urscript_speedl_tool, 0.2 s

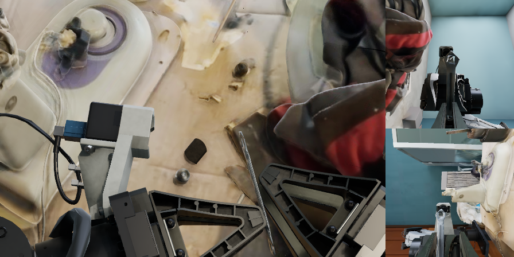R 60 624 201, -80 1 60, 1 100 0, 29. L 39 614 172, 95 2 31, 2 -100 0, 9. Camera 808, 0 93 37, 100 0 0

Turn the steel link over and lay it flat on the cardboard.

speedl(in_tool([-0.011, 0.000, 0.013, 0.00, -0.04, 0.00]), a=5) # right
rq_move(172) # right
speedl(in_tool([0.001, -0.001, 0.001, 0.02, 0.00, 0.00]), a=5) # left
rq_move(243) # left
